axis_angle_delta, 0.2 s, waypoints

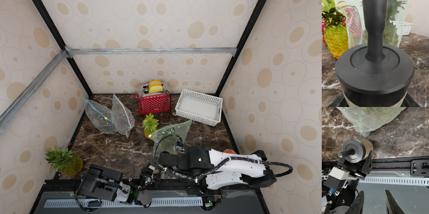R 41 -110 212, 15 23 -96, -12 -96 -25, 33. L 97 -29 64, 88 -45 -14, -45 -89 -3, 65. Camera -128 -53 883, 64 -1 -77, -1 -100 1

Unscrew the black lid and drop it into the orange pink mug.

right position: -1.2 1.4 0.9; rotation: 0.42 0.23 -0.88 2.5; gripper: 3.2
left position: -3.5 -0.4 2.2; rotation: 0.29 0.01 -0.96 15.2; gripper: 4.8
